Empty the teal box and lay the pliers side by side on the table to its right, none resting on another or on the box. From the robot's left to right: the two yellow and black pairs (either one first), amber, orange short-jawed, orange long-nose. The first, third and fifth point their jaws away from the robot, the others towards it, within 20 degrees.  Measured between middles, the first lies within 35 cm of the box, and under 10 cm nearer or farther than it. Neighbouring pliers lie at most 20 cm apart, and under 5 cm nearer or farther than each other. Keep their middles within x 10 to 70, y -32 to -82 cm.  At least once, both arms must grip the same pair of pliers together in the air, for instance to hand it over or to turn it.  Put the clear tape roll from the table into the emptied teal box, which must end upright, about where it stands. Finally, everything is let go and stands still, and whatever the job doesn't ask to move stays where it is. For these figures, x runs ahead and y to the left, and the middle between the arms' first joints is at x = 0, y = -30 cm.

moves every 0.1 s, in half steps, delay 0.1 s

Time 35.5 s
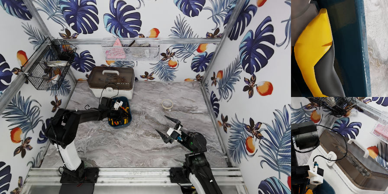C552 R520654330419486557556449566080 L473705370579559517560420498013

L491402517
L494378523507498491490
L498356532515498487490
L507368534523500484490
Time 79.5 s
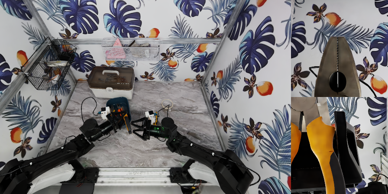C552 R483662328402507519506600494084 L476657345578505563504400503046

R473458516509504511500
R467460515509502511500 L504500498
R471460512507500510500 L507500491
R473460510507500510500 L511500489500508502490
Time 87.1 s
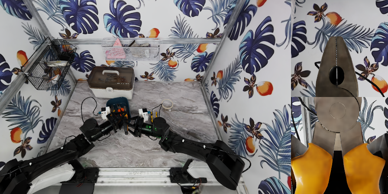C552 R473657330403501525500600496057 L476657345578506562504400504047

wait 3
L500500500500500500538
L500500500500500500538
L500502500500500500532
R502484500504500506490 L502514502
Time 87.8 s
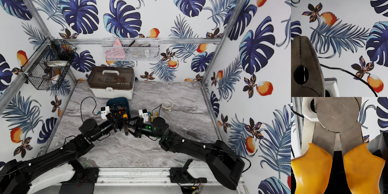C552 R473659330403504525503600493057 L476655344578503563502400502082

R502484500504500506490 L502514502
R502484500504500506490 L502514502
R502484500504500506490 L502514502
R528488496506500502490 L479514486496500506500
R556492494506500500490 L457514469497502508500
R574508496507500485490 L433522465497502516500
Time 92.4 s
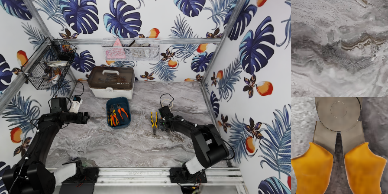C552 R534714358498591542600502501057 L404680356508584554599501483083

R515518483491502493490
R513514485493500492490
R509508489496500496490
R506504494
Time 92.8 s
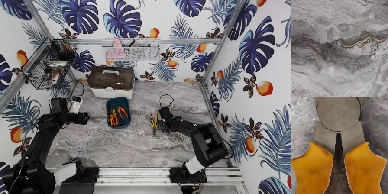C552 R536716356500592540600499501057 L404681356508584554599501483083

R504502496
hold
hold
hold
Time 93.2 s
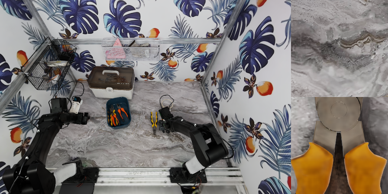C552 R536717356501592539600498501057 L404681356508584554599501483083

hold
R500500500500500500514
R500500500500500500513
R500500500500500500512
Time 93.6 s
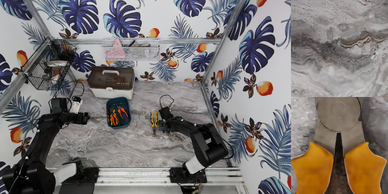C552 R536717356501592539600498501063 L404681356508584554599501483083

hold
hold
hold
R498472498
R498444498
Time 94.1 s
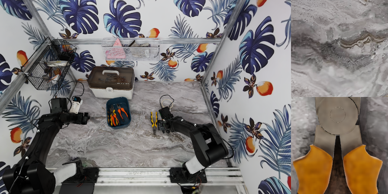C552 R537717356502592539600498500069 L404681356508584554599501483083

R484418501498496502500
R470406502498492504500
R450428496494488504500
R431456485490484505500
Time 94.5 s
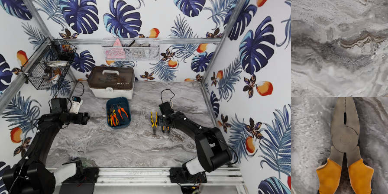C552 R534704359500591543600500501069 L404681356508584554599501483083

R444482478488486505500
R440494483488488505500
R431500489488490505500
R431500493490490507500
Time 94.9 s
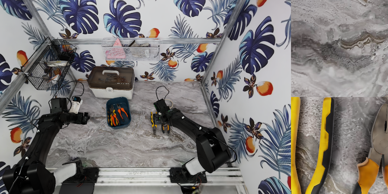C552 R525699359495591541600501510069 L404681356508584554599501483083

R426490498493488509500
R428484498493488509500
R412478499493486509500
R406478497493484511500
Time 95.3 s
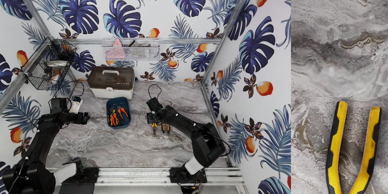C552 R514697360490591540599504517069 L404681356508584554599501483083

R409480495491484509468
R413482495489484509468
R411482495489484509483
R411484493489484509500
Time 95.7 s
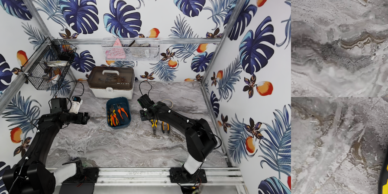C552 R500692362482590539596508526038 L404681356508584554599501483083

R411484491488482507500
R411484491490482507500
R411484491490482507500
R413486489490482507500
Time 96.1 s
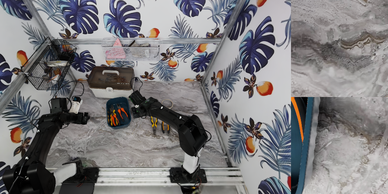C552 R488688364476590537594512533038 L404681356508584554599501483083

R411486489488480507500
R417488488488480505500
R439494485490484503500
R450500482490486501500
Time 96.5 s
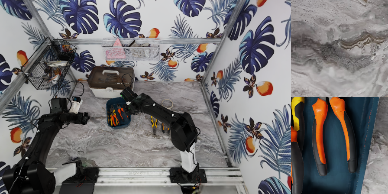C552 R474684366468589534590517540038 L404681356508584554599501483083

R456502481490486501500
R453500488490488501500
R457504485492488501500
R467506483492490501500
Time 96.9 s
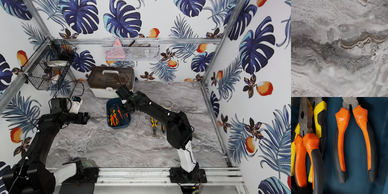C552 R466681366465588531587519545038 L404681356508584554599501483083

R472510480492490499500
R473508484492490501500
R471506486492490501500
R475508486492490501500
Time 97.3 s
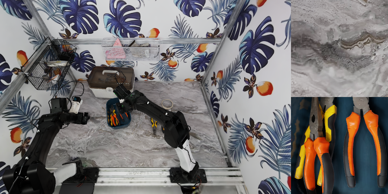C552 R463680367464588530586520547038 L404681356508584554599501483083

R475508484492492501500
R477510484494492498500
R479510484494492498500
R483512483494492498500
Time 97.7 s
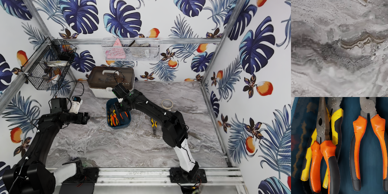C552 R461680367462588529585521548038 L404681356508584554599501483083

R487514483494494498500
R489512485494494498500
R489512485494496498500
R489512485494496498500
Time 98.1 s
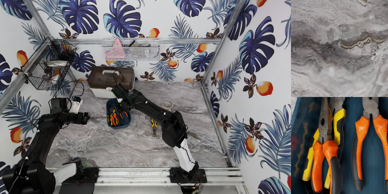C552 R461680367462588529585520549038 L404681356508584554599501483083

R489512487494496500500
R493508490
R496502496
hold
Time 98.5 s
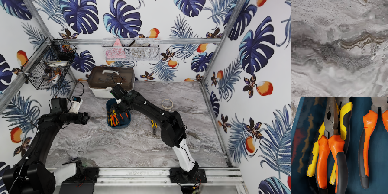C552 R459681365462589526584521550038 L404681356508584554599501483083

hold
hold
R498522498496500494492
R496546494491498491492
R493566488487498485495
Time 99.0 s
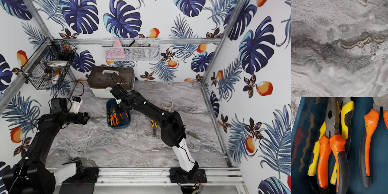C552 R459682365462589525584522550032 L404681356508584554599501483083

R495576484483498483500
R493572485483498485500
R493564487485498487500
R497542490491498491500
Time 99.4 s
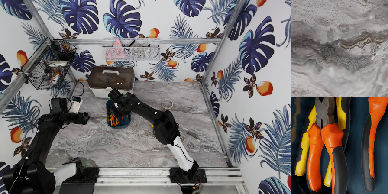C552 R457693363469593518585519550030 L404681356508584554599501483083

R495534492494500494500
R494528496
R490530499
R490530503
